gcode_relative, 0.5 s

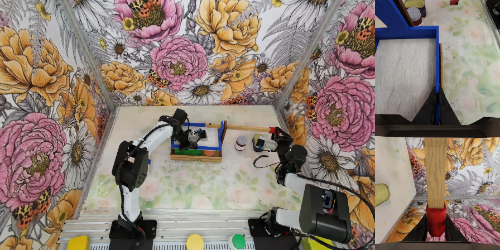R 379 -370 212, 100 -2 0, 0 -1 100, 30. L 343 21 128, -5 -64 -77, -100 8 0, 5. Camera -126 71 889, 63 -1 -78, -1 -100 0

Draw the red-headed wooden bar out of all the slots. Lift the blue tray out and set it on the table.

T1 G91 G1 X-5.2 Y-71.3 Z-0.8 A0.0 B0.1 C-0.1 S0.0
T2 G91 G1 X1.1 Y0.8 Z-0.1 A0.3 B0.1 C0.0 S0.0
